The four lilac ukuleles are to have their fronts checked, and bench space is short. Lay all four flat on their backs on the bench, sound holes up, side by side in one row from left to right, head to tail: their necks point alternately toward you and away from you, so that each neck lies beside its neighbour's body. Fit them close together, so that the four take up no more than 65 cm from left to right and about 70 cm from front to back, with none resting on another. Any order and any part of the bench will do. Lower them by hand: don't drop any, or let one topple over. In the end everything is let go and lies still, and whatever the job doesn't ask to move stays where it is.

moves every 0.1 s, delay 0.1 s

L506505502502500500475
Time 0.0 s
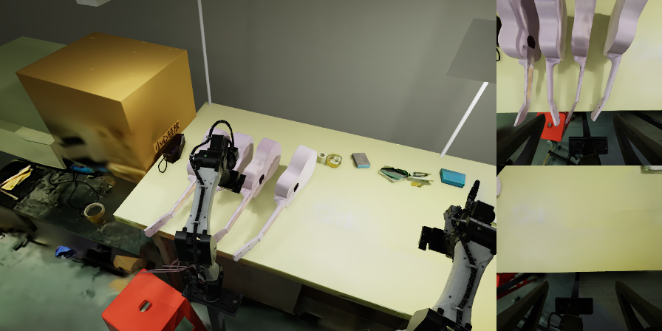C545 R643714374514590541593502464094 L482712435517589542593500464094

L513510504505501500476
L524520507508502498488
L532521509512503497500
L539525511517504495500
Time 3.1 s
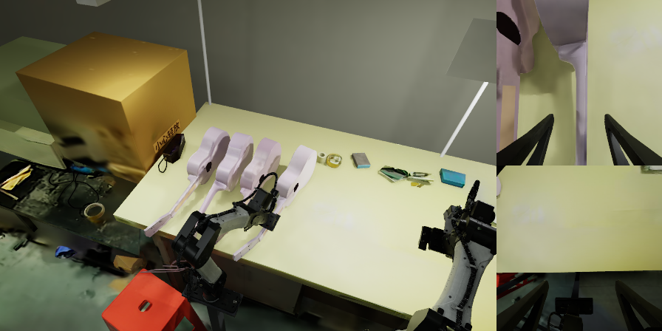C545 R643714374514590541593502464094 L522763437536577552582500443071

L516502519504501495500
L524510529505502495500
L530515536506502494500
L531515539507502494500
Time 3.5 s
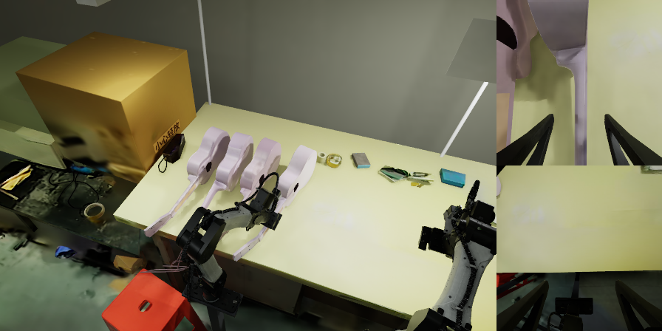C545 R643714374514590541593502464094 L525769441537577552582500443071

L532510542508502493500
L528507539508502493500
L524507535507502494500
L518503526506502495500
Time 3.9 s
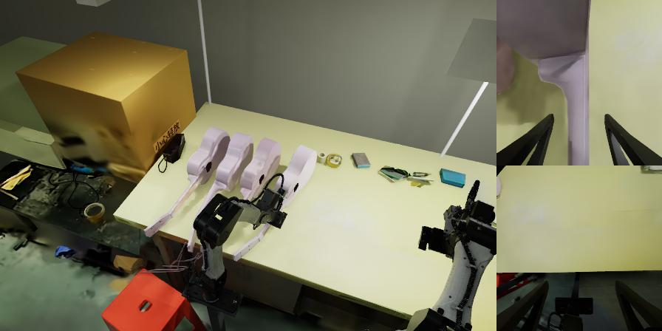C545 R643714374514590541593502464094 L532776449539575554582499442071

L514501521506502496500
L507504515504501499500
L504506510
L497511501498500503460
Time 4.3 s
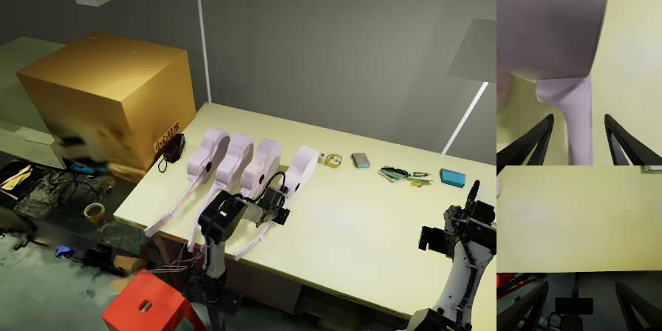C545 R643714374514590541593502464094 L536774454543570557581498441071

L491515493496499505460
L489518493495498506460
L489519492495499507467
L490520492496501508475
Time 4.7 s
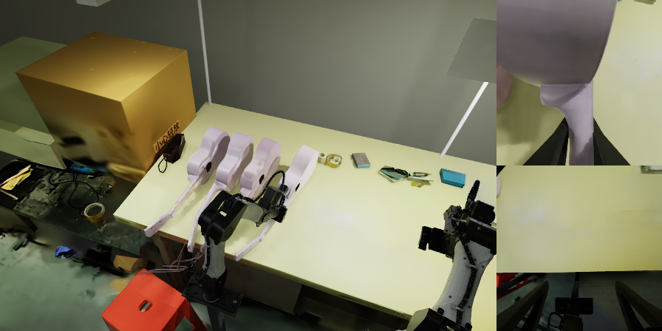C545 R643714374514590541593502464094 L536773454544568558582496443024

L490520491495501508476
L490521491495501508476
L490521491495501508476
L490520491495501508490
L490520492495501508490
L490521492495501508490
L490521491495501508490
L490520491495501508490
L490521491495501508490
L490521491495501508490
L500500500500500500490
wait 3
L500501500500500500534
L500501500500500500534
L500501500500500500528
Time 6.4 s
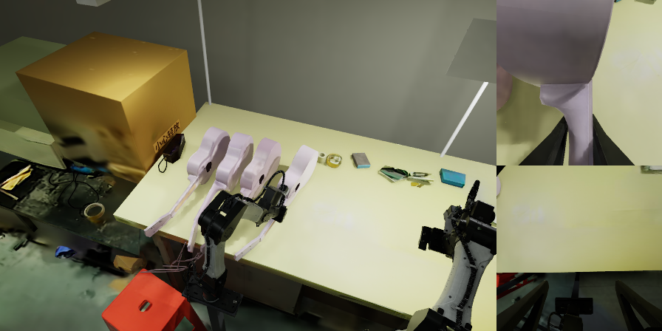C545 R643714374514590541593502464094 L536773454544568558582496443056

hold
hold
hold
hold
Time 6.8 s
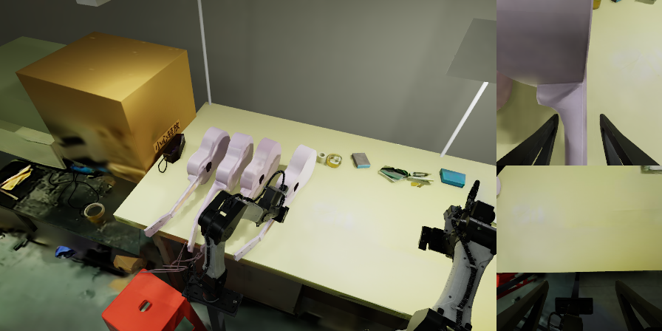C545 R643714374514590541593502464094 L536773454544568558582496443057

L498504497500500504500
L496507495499500507500
L495513495499500510500
L494518494498500512500
L498517498499500510500
L501515503499500508500
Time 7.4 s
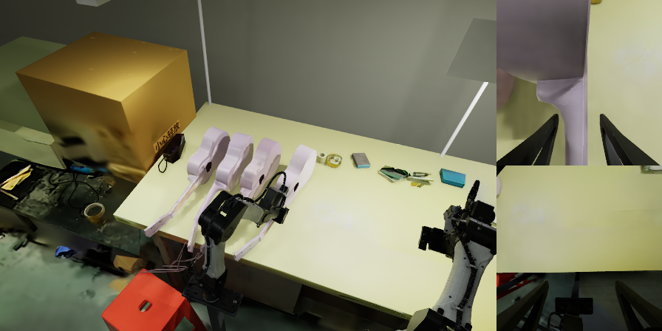C545 R643714374514590541593502464094 L535774454541570559583500444057

L501514505499500506500
L500513505499500506500
L494514498497500505460
L490516492495499505460
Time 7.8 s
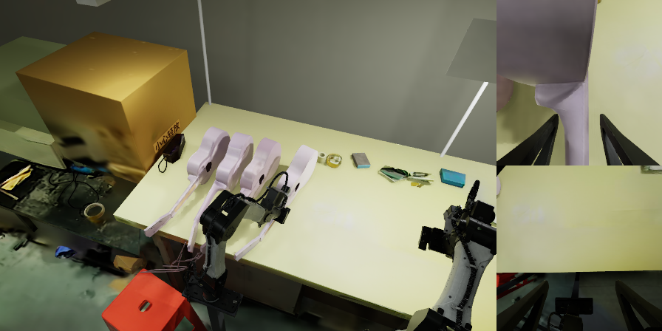C545 R643714374514590541593502464094 L537774454540570559582501443048

L489518492494499505461
L490520490494501507476
L490520490494501507477
L490520490494501507477
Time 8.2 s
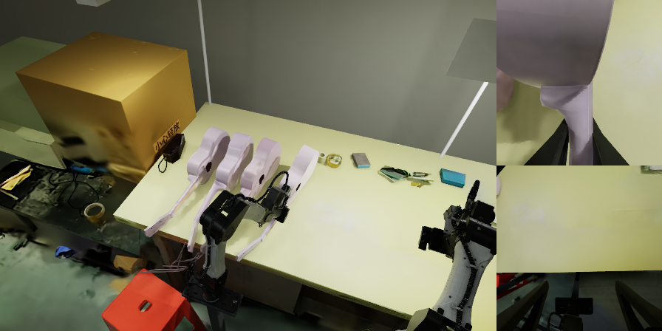C545 R643714374514590541593502464094 L537773455540569560583500444024

L490520490494502506490
L490520490494502506490
L490520490494501507490
L490520490494501507490
L489520491494501507490
L490520490494501506490
L490520490494501506490
L490520490494501507490
L490520491494501507490
L500500500500500500490
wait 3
L497502496499500501523
L493502491498500502523
L489506486497500504519
L487508483497499505500
L488515485495499506500
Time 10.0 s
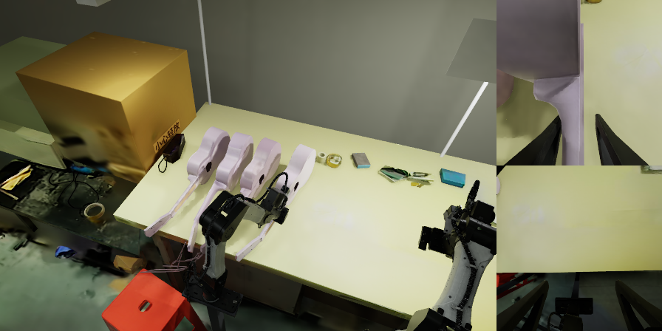C545 R643714374514590541593502464094 L536774453539570559583500444045

L489522489494499508500
L491523492494499508500
L492524492494499508500
L492524492494499508500
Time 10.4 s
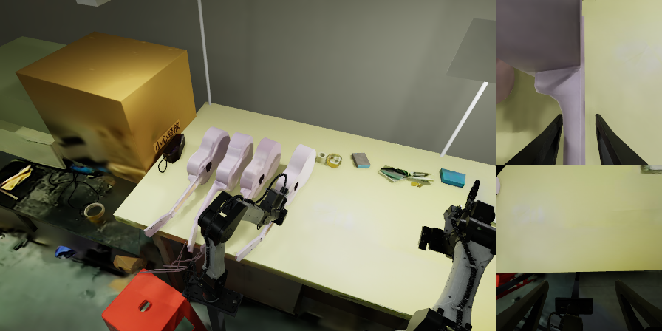C545 R643714374514590541593502464094 L535775452539571559583500444045

L492524492494499508500
L493518496495499506500
L495512499497499504500
L494511499497499504500
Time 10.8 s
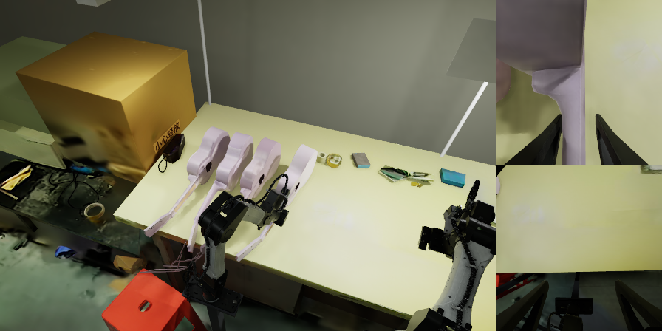C545 R643714374514590541593502464094 L536775451539571558582501443045

L495511499497499504500
L495511499497499504500
L494511499497499504500
L495511499497499504500
L494511499497499504500
L495511499497499504500
L495511499497499504500
L494511499497499504500
L495511499497499504500
L495511499497499504500
L495511499497499504500
L495511499497499504500
L490517499495498506500
L486523500493498508500
L484525500493497509500
L483525500493497509500
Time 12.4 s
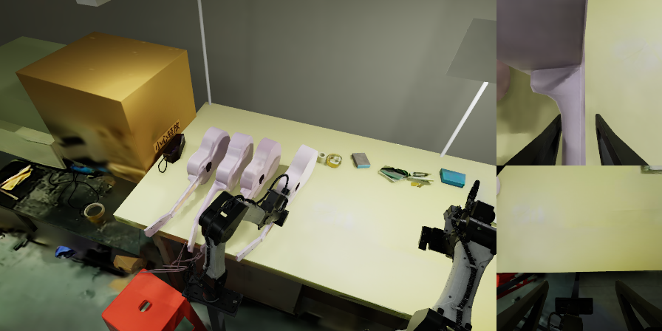C545 R643714374514590541593502464094 L536776451539572557582501443045

L484525500493497508500
L484524500494497508500
L487519501496498506460
L490513502498498504460
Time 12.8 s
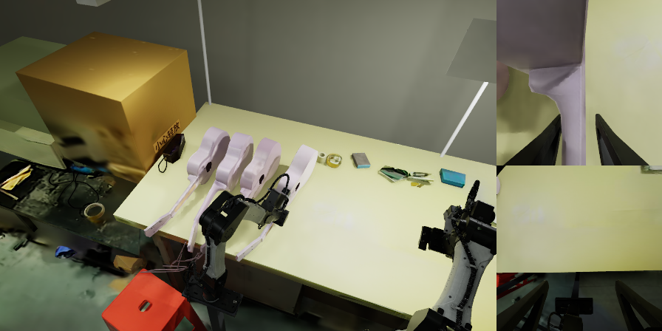C545 R643714374514590541593502464094 L535776451537573557583501445037

L500500500500500500471
L500500500500500500477
L500501500500500500477
L500501500500500500477
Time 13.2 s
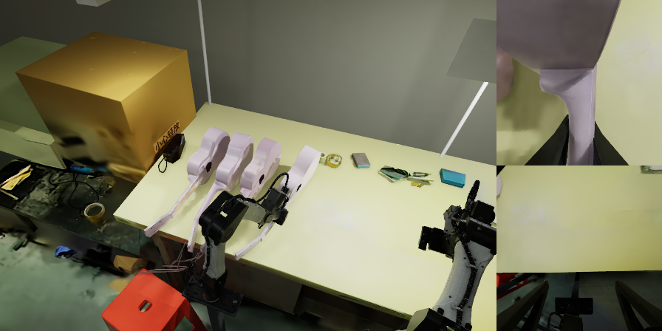C545 R643714374514590541593502464094 L535775452536573558584501446023

L506472509505500496490
L512443517511499491490
L519410520515499486490
L525378522519500481490
L545363514517501473490
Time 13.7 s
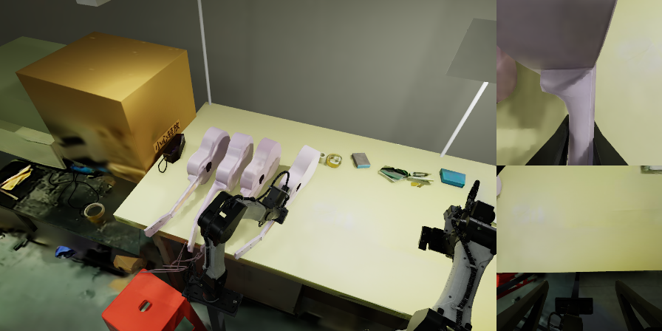C545 R643714374514590541593502464094 L534770451534576556584502446023

L564355506514502465490
L582383492506504462490
L589417478496506463490
L589436475492506462490
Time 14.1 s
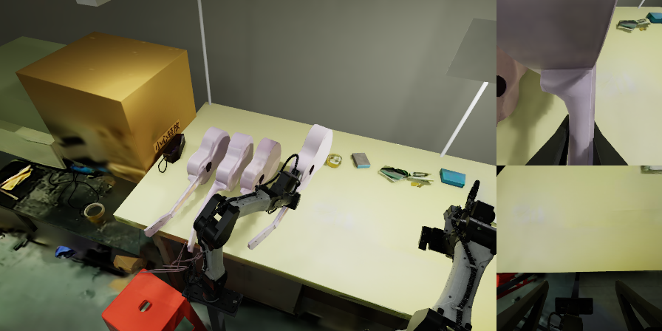C545 R643714374514590541593502464094 L553746449551565556581484444023

L590444479490505462490
L590439484491503460490
L593424488494502456490
L596410491497502452490
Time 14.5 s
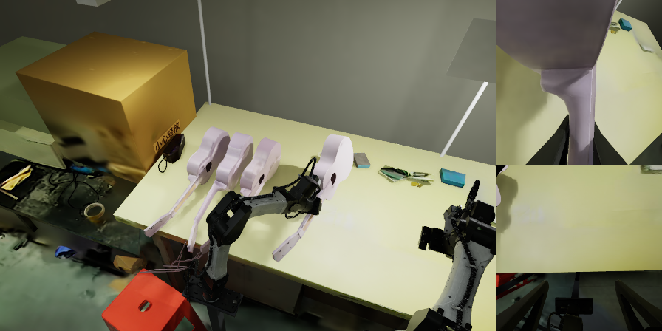C545 R643714374514590541593502464094 L575750438563568538576458450023

L598401494498502448490
L598403494498502447490
L596408491496502448490
L592415487495502449490
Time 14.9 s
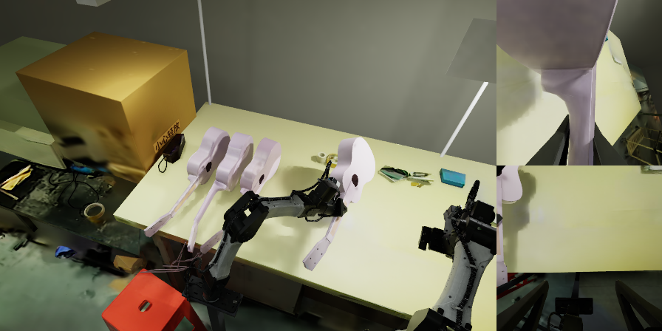C545 R643714374514590541593502464094 L600747433579553531562432460023

L589417483494503449490
L585414480495502448490
L581408479497501447490
L574401473498500445490
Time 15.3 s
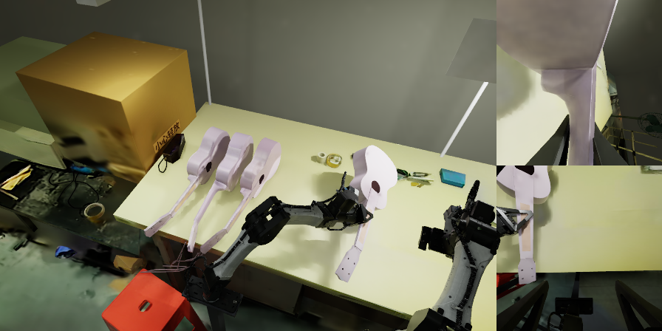C545 R643714374514590541593502464094 L622751427588541524546416473023

L568395468499500443490
L558403463499500442490
L548412459498500442490
L530432469500500449490
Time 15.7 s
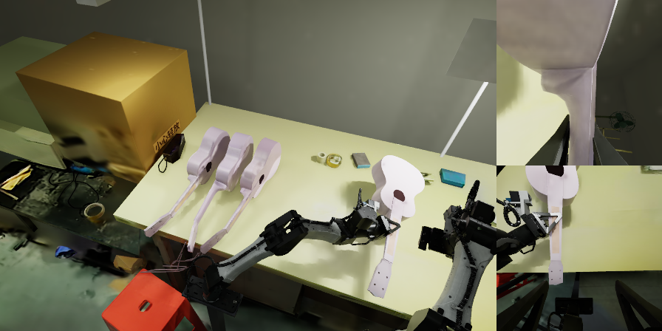C545 R643714374514590541593502464094 L647751413597513520516402485023

L515447480501499456490
L502450494504498463490
L497445503506496466490
L495433508508496467490
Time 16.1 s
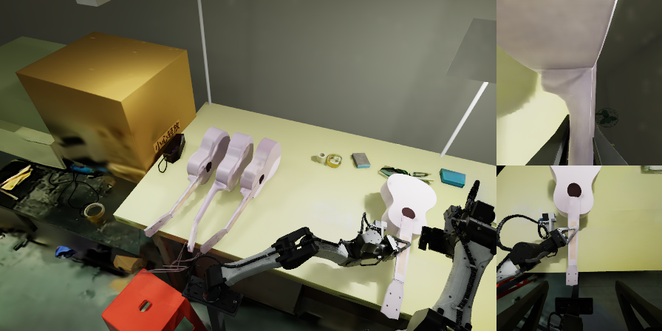C545 R643714374514590541593502464094 L652765404598505518506401492023

L496424507510496467490
L496417505511497468490
L496416505511498469490
L498435504508498475490
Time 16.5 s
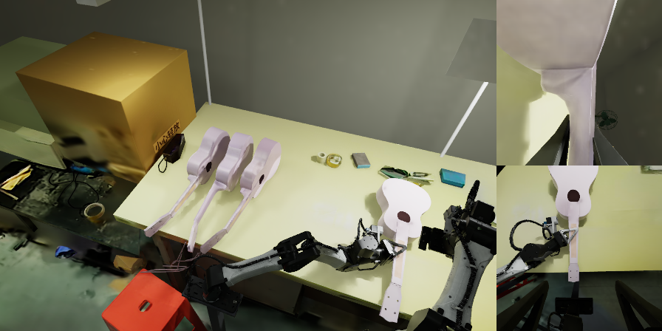C545 R643714374514590541593502464094 L652770405598502520503400493023

L500455504505499481490
L500472505502499487490
L501484504500499491490
L501493504499499495490
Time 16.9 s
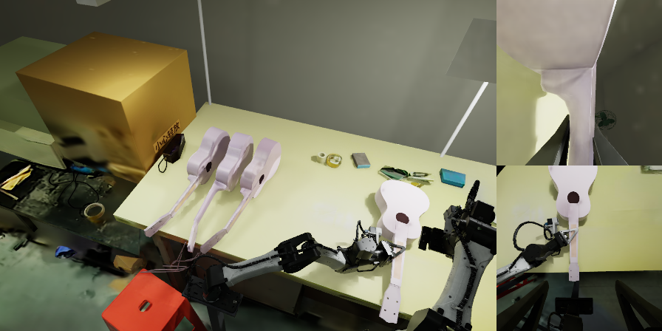C545 R643714374514590541593502464094 L652773405598501520502400495023

L501507504498499500490
L500510505498500502490
L499512506499501504490
L499512506500501504490
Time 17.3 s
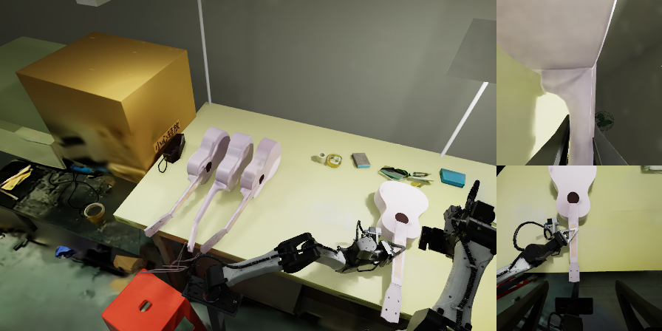C545 R643714374514590541593502464094 L652773406598501521501400498022

L499512506500501504490
L499512506500500504490
L499512506500500504490
L499512506500500504490
L499512506500500504490
L499512506500500504490
L499512506500500504490
L499512505500500504490
L499511505500500504490
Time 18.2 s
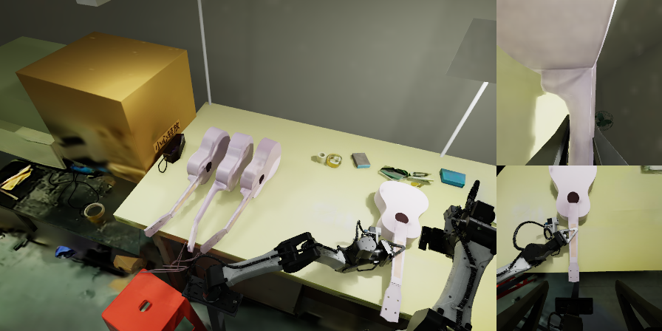C545 R643714374514590541593502464094 L652773406598501520501400498022

L500511503500500504490
L500511503501499504490
L500510503501499503490
L499511502500499503490
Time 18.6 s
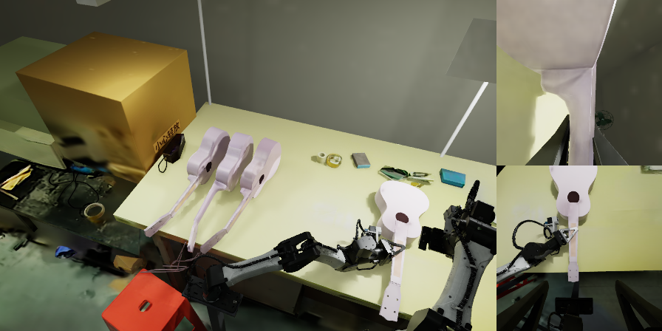C545 R643714374514590541593502464094 L652772406598501519502400498022

L499512502501499503490
L499512502501499503490
L499512502500499503490
L499512502500499503490
L499508501500500502536
L500504500500500501536
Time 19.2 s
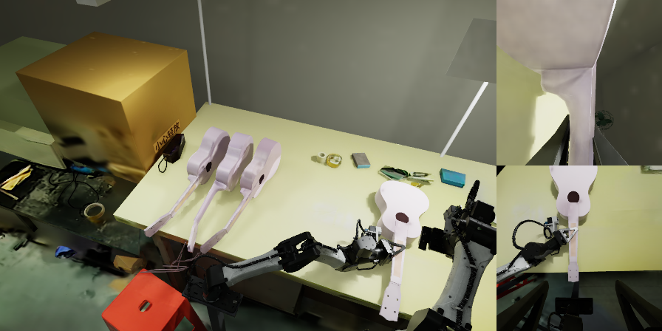C545 R643714374514590541593502464094 L652773407598502519502400498026

L500502500500500500528
hold
L495496498502500499500
L490493497
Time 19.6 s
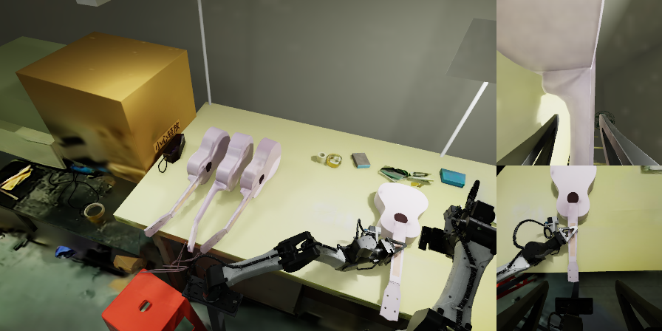C545 R643714374514590541593502464094 L652774407598503519504400499056

L480490495503500501500
L473488494504500503500
L464483491505499504500
L457476489506499503500
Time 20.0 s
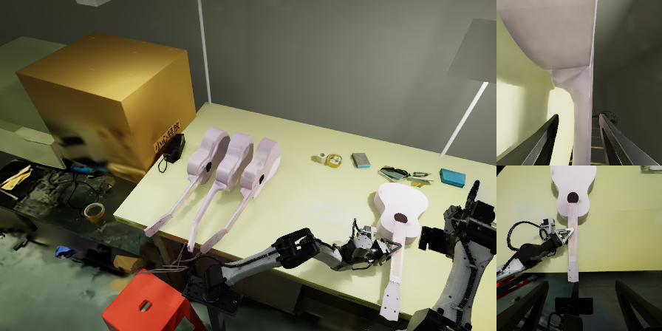C545 R643714374514590541593502464094 L645774407598508520508400498057

L455457492507500504500
L457437498508500504500
L458425518511501506500
L459414535514502506500
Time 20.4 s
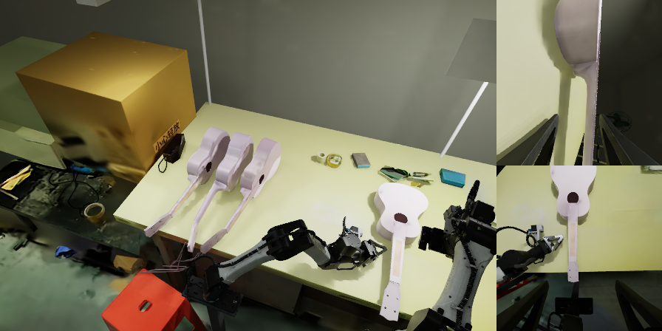C545 R643714374514590541593502464094 L629775405595525520526404495057

L454418544517503508537
L448434544517505511537
L442455534517507515519
L441468527516509518500
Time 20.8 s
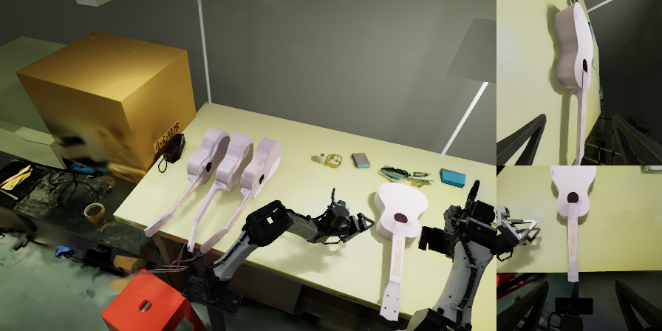C545 R643714374514590541593502464094 L613759424589537526541410485093

L440468523516510518500
L441462524517510517500
L441452526519510515500
L443447528520511513500
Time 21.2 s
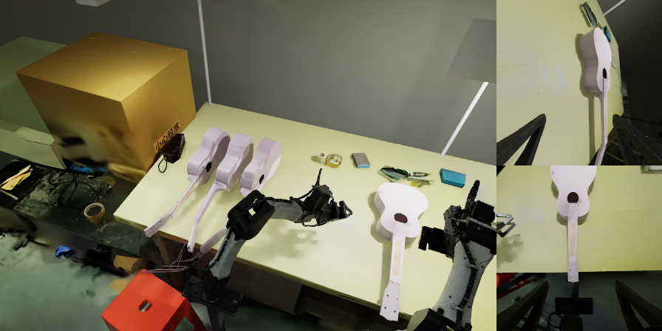C545 R643714374514590541593502464094 L592757436579556526562426474093

L444448529520511513500
L445446531520511512500
L446446532520510511500
L446446532520510510500
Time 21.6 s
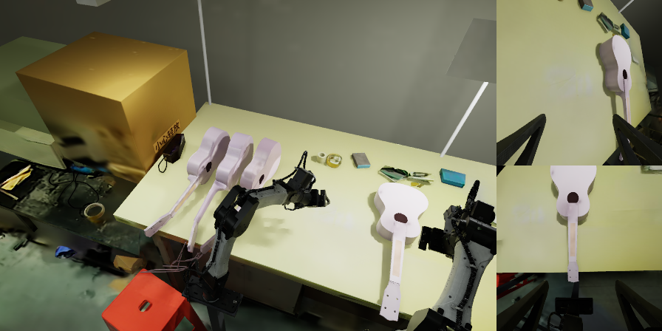C545 R643714374514590541593502464094 L567753451565570529575446462093

L446446533520509509500
L446446533520508508500
L445444532520507508500
L445442532521506507500
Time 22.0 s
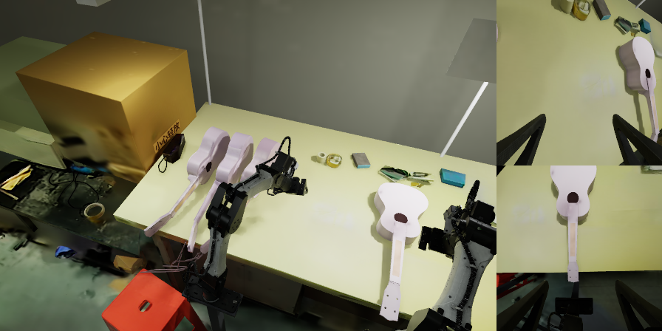C545 R643714374514590541593502464094 L548749462555577533581461456093

L445441531521505507500
L443440530522505508500
L441444530521504509500
L439447530521503510500
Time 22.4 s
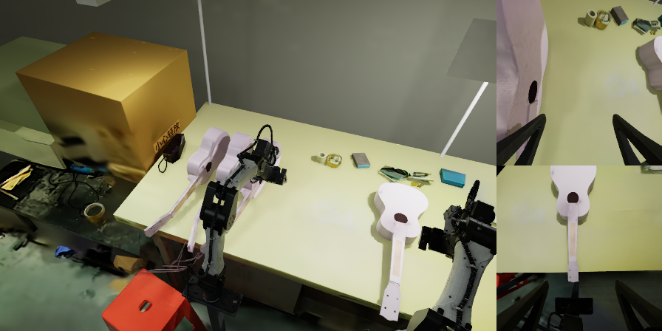C545 R643714374514590541593502464094 L524742474545580540585477452093

L443459530519502511500
L448470531517502512500
L467481534516502510500
L483490539516502507500
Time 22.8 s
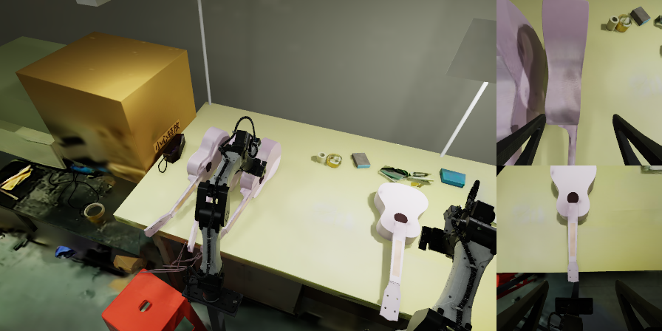C545 R643714374514590541593502464094 L506738482536581547587489452093

L498493532514502504500
L504486526514502502500
L507477517513502500500
L509476509511502498500
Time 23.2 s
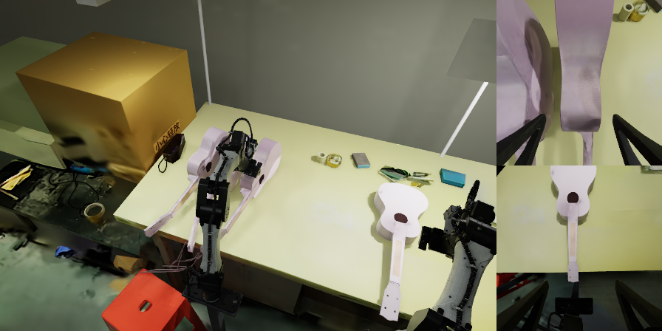C545 R643714374514590541593502464094 L502744486532583546586495450093

L509476509510501498500
L509476509510501498500
L509476509510501498500
L509476509510501498500
L509476509510501498500
L509476509510501498500
L507476510510500498500
L506477510510500498500
L505478508509500498500
